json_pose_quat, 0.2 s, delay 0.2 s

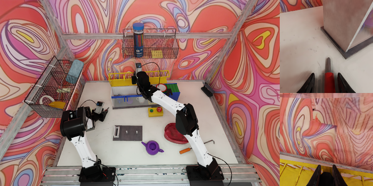R 580 83 277, 96 25 -13, 25 -97 -1, 20. L 429 335 16, 80 -39 -47, -43 -90 1, 40. Camera -118 65 891, 64 -1 -77, -1 -100 0
{"right": {"position": [0.580, 0.083, 0.277], "rotation": [0.087, -0.745, -0.089, -0.655], "gripper": 0.020}, "left": {"position": [0.429, 0.335, 0.016], "rotation": [0.118, 0.835, -0.188, 0.503], "gripper": 0.040}}

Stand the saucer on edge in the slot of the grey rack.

{"right": {"position": [0.582, 0.084, 0.274], "rotation": [0.090, -0.752, -0.105, -0.645], "gripper": 0.041}, "left": {"gripper": 0.041}}
